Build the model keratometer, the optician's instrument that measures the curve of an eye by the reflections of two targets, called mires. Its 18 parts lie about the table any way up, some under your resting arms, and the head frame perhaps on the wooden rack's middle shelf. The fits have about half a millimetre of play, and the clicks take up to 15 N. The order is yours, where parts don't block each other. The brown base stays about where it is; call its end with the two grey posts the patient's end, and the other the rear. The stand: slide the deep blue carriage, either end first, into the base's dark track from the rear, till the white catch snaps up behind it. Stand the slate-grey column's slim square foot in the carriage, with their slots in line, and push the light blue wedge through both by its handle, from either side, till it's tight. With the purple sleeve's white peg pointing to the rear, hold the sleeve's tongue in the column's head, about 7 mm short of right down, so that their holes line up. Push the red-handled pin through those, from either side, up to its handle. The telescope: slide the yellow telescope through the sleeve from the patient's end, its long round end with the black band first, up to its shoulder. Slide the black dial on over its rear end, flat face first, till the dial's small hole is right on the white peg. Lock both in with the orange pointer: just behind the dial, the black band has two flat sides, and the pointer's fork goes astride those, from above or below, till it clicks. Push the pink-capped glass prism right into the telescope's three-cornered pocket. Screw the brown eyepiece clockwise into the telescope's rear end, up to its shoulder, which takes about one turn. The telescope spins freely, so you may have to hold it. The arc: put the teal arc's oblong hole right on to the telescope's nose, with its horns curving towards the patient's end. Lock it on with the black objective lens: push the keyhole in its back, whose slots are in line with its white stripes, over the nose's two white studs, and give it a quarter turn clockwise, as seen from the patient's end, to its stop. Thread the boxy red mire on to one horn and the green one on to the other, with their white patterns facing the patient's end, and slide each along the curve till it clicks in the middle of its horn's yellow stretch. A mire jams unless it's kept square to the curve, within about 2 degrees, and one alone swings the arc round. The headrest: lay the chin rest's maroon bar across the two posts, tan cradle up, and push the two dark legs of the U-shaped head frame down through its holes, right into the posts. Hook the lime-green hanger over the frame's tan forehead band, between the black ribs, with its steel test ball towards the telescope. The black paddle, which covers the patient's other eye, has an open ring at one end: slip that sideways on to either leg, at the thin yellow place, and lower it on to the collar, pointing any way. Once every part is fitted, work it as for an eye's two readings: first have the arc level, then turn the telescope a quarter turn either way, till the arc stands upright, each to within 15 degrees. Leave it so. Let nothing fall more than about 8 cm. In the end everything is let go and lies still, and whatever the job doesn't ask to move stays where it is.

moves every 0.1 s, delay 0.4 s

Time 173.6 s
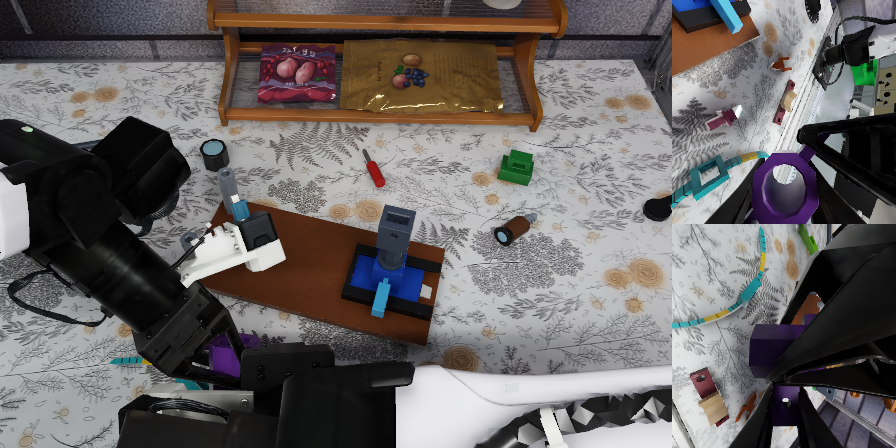C553 R488613294486573567500432573022 L480615293563569466541433438042

L500500501501501500512
L500500501501500500511
hold
R501498502
R501498502
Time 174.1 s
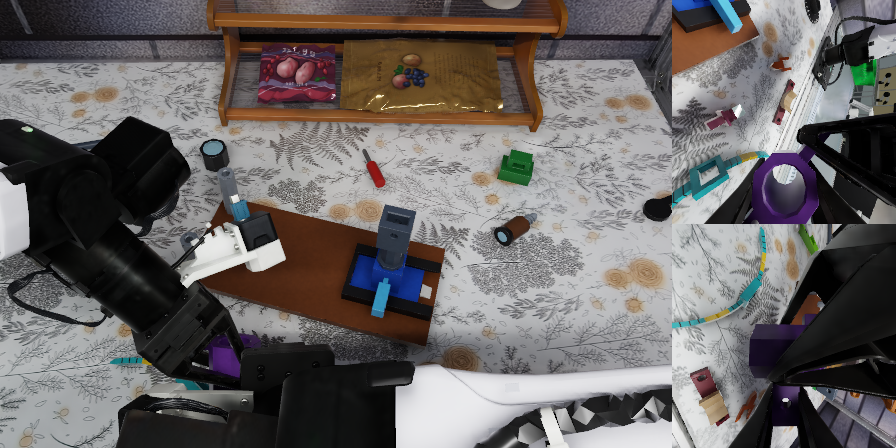C553 R488613294486573567500433574022 L480615293563569466541433438047

R501498502
R501498502
R501498502 L494493502
R501499502 L488487506
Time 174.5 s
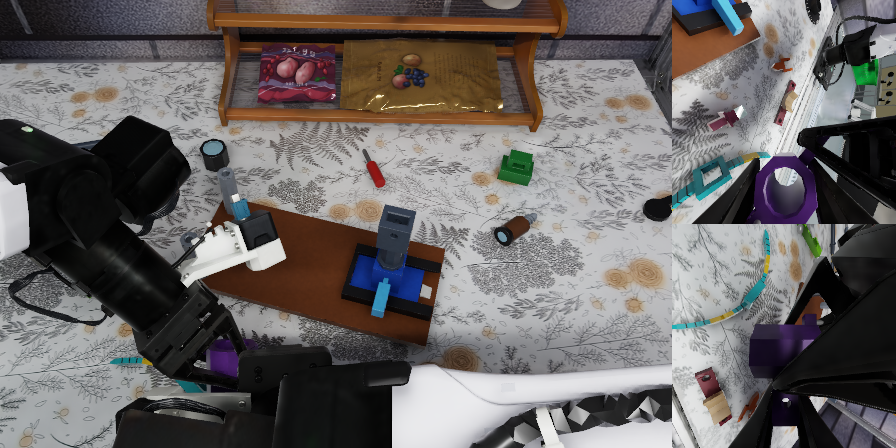C553 R487613293486574566499434575022 L480615293563570466540433437053

R502499502502501502490 L480477509
R502500501502501502490 L476470512
R504501501502501502490 L477466513499502500500
R505501500501501502490 L480466512499502500500
R505499500501502503490 L485471509498502500500
R504497500501502504490 L491471511499501499500
